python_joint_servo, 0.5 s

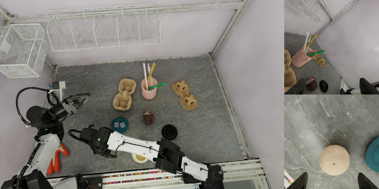R joints 69 136 125 -70 2 6, 180 160 74, 7 13 -99, 89 -45 0, 75. L joints 12 81 43 51 75 -63, 354 208 303, 45 -89 4, -57 -25 78, 80. Camera 54 -17 895, 43 -2 -90, -9 -100 -2
right.servo_j([1.209, 2.381, 2.176, -1.226, 0.030, 0.105])
right.gripper.move(0.075)
left.servo_j([0.209, 1.415, 0.749, 0.888, 1.302, -1.108])
left.gripper.move(0.080)

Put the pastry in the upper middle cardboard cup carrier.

right.servo_j([1.198, 2.371, 2.094, -1.139, 0.039, 0.129])
right.gripper.move(0.076)
